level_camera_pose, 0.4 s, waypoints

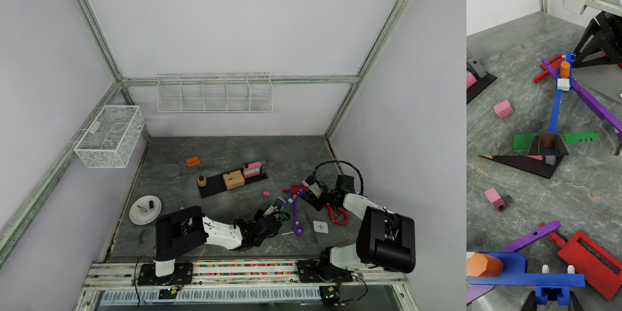R 345 802 419, -52 70 49, 69 1 72, 26. L 185 755 328, 56 38 74, 78 6 -62, 13. Camera 871, 1 77 64, 100 -1 0
R586700355448570549569501572026 L546689332556538574578506438013

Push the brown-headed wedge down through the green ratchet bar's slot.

R586700355448570549569502572014 L551685332557525578581495442000
